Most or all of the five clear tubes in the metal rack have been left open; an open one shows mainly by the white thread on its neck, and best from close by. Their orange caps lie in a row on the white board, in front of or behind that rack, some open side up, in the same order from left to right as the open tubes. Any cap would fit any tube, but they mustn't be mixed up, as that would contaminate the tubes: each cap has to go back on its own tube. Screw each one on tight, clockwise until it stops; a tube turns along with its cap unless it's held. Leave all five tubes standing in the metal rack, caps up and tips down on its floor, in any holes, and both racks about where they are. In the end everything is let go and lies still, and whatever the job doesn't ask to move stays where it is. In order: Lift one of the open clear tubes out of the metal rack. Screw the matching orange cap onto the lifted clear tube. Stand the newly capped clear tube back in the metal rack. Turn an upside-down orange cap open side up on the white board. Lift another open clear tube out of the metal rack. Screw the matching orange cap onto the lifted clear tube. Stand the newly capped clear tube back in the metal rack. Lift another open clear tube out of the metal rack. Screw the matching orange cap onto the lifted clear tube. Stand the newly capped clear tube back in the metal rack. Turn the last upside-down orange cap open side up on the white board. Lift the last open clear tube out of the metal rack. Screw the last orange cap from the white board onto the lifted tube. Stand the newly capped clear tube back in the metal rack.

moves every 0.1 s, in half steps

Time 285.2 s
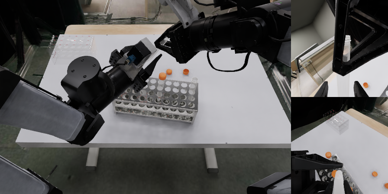C554 R506577343434556551566509575015 L507584346569489571566548443038

L508516514494498505500
L500516504494498505493
L499516503495498504493
L499512503495498502486
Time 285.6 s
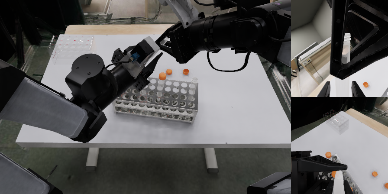C554 R506577343434556551566509575015 L507586347569491572566548442029

L498508501496498502486
L498508501496500502486
L500504500498500501488
L500502500498500501490
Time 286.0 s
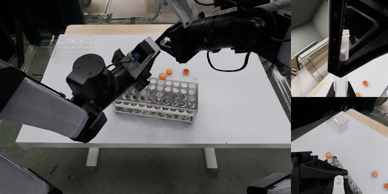C554 R506577343434556551566509575015 L507586347569492572566548442014

L498502501500500500491
L498502501500500500495
L500502500500500500495
R500502500497500499522 L500502500500500500495
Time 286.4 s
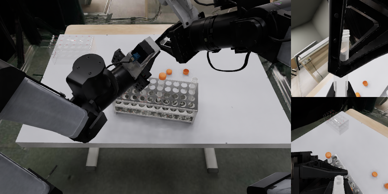C554 R506577343434556551566509575017 L507586347569492572566548442014

R500502500497500499522
R500502500497500499516
hold
hold
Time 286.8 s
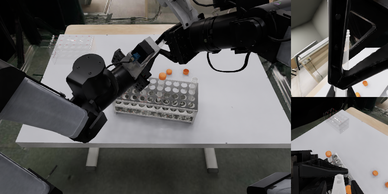C554 R506578343435557550566510575035 L507586347569492572566548442014

R499496503
R521510488502500499500
R541524475500498496500
R551532467500496496500
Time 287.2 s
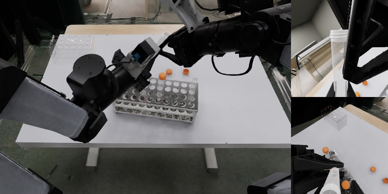C554 R511581342437559550567509573035 L507587347569492572566548442014

R535540491499488487500
R518548521497480479500
R506552534497478477500
R504554544495474474500
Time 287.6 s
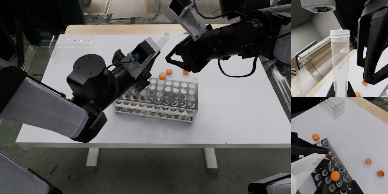C554 R515590346440567544563506577035 L507587347569492572566548442014

R505546546496472471500
R503530536498476477500
R504538533497476473500
R509548531492474468500
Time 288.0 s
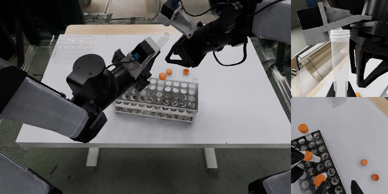C554 R515597353445575535554501584035 L507587347569492572566548442014

R511556543492472462500
R513566544488472457500
R517566534485472456500
R516562530484472455500
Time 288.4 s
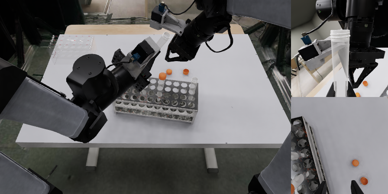C554 R516605362454585526544496590035 L507586347569492572566548442014

R516562526484470455500
R513564520482470455500
R512568517480468454500
R513568514478468455500
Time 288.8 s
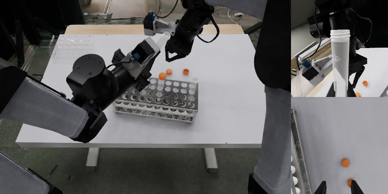C554 R517615372471595515529493596035 L507586347569492572566548442014

R515564513479468457500
R515558504480470461500
R516550497480474465500
R514540492483478471500
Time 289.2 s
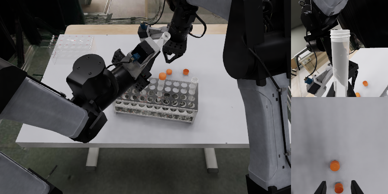C554 R518623378486599508515494599035 L507586347569492572566548442014

R511532491484480474500
R511528484484484479500
R508526483486486482500
R507526482486488484500
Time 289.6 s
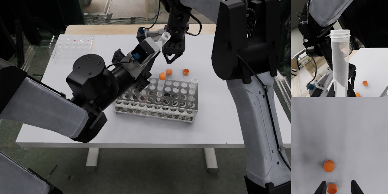C554 R519626380493600505509495599035 L507586347569492572566548442014

R506526484486488484500
R503526488487488486500
R502524486487490486500
R504520479486492489500
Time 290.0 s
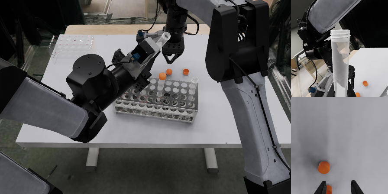C554 R520629382497600504505496600035 L507586347569492572566548442014

R502516475487494490500
R501512473488496492500
R500510476489496494500
R499510478489496494500
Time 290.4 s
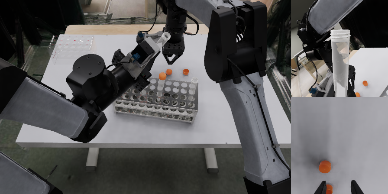C554 R520629382498600503504497600035 L507587347569492572566548442014

R497512479490496493500
R500512480491498495500
R501510482492498497500
R503508488
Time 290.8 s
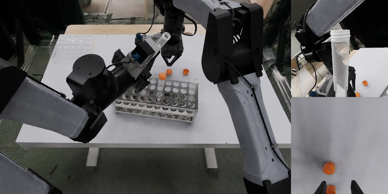C554 R519630380500600500502500600035 L507587347569492572566548442014

R505508491
R505508496
R502504499
hold
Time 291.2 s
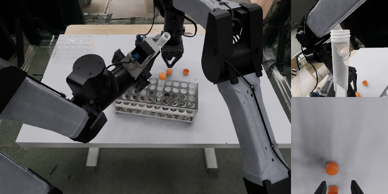C554 R520631379501600498502502600035 L507587347569492572566548442014

hold
hold
R502496504
R500496504
R500496504
R499496503
R499496503
R499496503
R499496503
R499496503
R499496503
R499496503
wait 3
R498508495
R496516491503500501500
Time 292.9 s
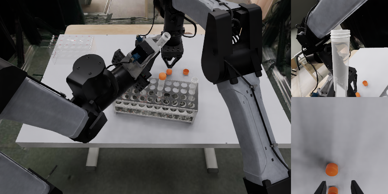C554 R520632378501600497502503600035 L507587347569492572566548442014

R498524486
R497510488505502502500
R493492503512502503500
R491488509513500505500
